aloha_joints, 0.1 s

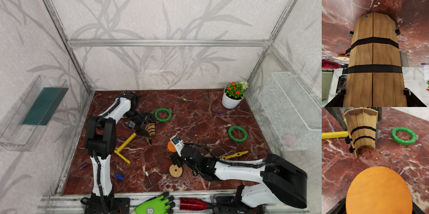R joints 58 82 31 16 20 9, 242 -15 87, 69 48 -55, 61 -79 8, 66. L joints -12 120 96 -73 45 -81, 343 106 112, -23 -67 -70, 95 -32 -1, 78. Camera -124 66 885, 63 -1 -78, -1 -100 1
[-0.216, 2.093, 1.679, -1.275, 0.778, -1.419, 0.84, 1.016, 1.437, 0.532, 0.280, 0.344, 0.158, 0.71]

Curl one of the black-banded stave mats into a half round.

[-0.228, 2.083, 1.667, -1.251, 0.749, -1.430, 0.41, 1.014, 1.447, 0.508, 0.297, 0.337, 0.156, 0.27]
